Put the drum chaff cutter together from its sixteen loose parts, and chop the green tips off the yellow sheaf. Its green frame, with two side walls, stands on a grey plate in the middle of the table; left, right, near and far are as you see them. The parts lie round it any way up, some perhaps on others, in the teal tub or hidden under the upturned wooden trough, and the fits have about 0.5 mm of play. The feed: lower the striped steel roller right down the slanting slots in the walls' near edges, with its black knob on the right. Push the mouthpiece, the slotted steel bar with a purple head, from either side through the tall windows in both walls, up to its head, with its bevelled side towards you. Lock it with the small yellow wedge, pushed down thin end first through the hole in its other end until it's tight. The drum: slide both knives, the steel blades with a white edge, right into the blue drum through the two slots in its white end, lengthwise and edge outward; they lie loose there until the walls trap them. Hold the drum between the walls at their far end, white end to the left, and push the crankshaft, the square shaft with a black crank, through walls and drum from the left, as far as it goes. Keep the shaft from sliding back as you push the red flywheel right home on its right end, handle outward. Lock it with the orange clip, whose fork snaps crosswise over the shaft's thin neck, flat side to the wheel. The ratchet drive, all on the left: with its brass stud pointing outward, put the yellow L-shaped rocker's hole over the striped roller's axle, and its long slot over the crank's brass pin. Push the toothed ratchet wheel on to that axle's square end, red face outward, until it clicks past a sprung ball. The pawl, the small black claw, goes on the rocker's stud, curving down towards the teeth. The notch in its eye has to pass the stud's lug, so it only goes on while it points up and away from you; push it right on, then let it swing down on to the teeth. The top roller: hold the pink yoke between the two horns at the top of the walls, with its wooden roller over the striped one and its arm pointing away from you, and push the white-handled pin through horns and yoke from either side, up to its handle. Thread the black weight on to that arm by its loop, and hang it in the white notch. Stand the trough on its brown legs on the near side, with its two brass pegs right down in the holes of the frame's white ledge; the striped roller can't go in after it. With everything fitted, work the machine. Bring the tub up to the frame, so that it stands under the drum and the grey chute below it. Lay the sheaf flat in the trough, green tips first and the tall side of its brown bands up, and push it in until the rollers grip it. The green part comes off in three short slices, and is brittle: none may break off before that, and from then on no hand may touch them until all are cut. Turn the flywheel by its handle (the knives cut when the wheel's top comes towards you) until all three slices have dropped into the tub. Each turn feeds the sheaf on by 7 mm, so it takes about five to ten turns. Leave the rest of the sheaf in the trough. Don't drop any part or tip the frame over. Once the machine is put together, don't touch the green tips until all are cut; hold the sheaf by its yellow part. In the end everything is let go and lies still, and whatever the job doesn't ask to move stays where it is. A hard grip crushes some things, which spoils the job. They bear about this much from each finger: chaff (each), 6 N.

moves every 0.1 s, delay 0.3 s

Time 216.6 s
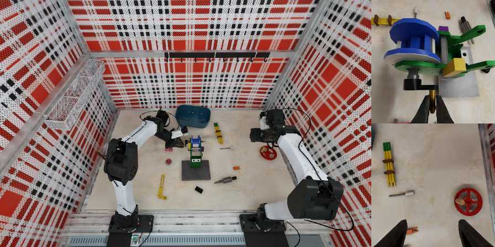C551 R594678372503585553600500494065 L498693367571570494503489401008

L505501502
L505501501
L507499500502500500493
L509498500503501499493
